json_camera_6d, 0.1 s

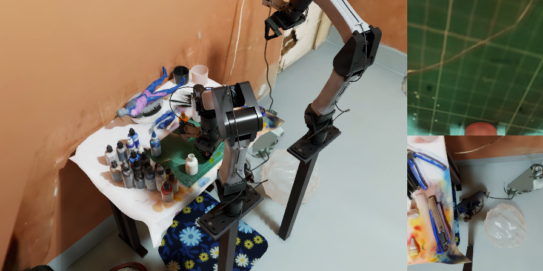R 249 -352 1292, -30 36 88, 74 -49 45, 92. L 20 60 1296, 1 68 73, 47 -65 60, 39. Camera 1018, 0 -67 -74
{"right": {"position": [0.249, -0.352, 1.292], "rotation": [-0.599, -0.791, 0.126, 0.744, -0.491, 0.453], "gripper": 0.092}, "left": {"position": [0.020, 0.060, 1.296], "rotation": [-0.881, -0.338, 0.330, 0.472, -0.649, 0.596], "gripper": 0.039}}

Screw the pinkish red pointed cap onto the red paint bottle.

{"right": {"position": [0.249, -0.352, 1.292], "rotation": [-0.599, -0.791, 0.124, 0.743, -0.492, 0.453], "gripper": 0.092}, "left": {"position": [0.021, 0.060, 1.297], "rotation": [-0.878, -0.345, 0.332, 0.479, -0.648, 0.592], "gripper": 0.040}}
